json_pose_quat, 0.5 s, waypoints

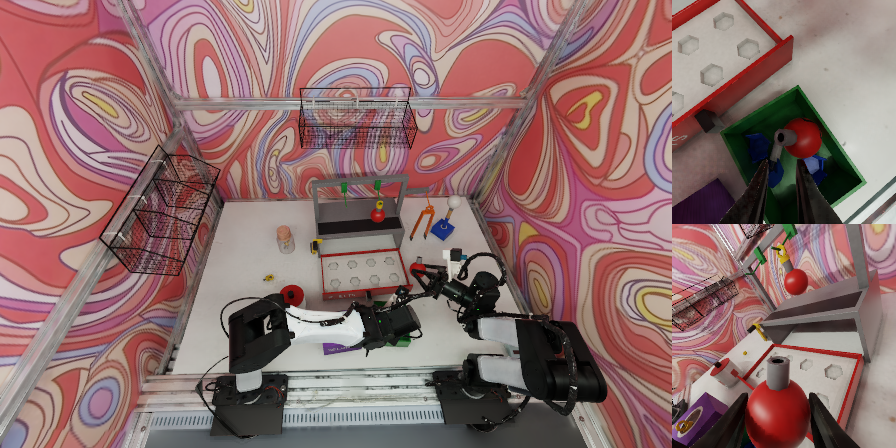R 287 -190 153, 66 75 -9, 61 -60 -51, 50. L 166 -91 82, 50 -35 -79, -59 -81 -2, 25. Camera -140 69 891, 64 -1 -77, -2 -100 -1
{"right": {"position": [0.287, -0.190, 0.153], "rotation": [0.432, -0.728, -0.113, -0.520], "gripper": 0.050}, "left": {"position": [0.166, -0.091, 0.082], "rotation": [0.091, 0.899, -0.298, 0.309], "gripper": 0.025}}

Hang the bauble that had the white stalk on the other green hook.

{"right": {"rotation": [0.426, -0.732, -0.116, -0.519], "gripper": 0.048}, "left": {"position": [0.189, -0.044, 0.150], "rotation": [0.088, 0.941, -0.165, 0.280]}}
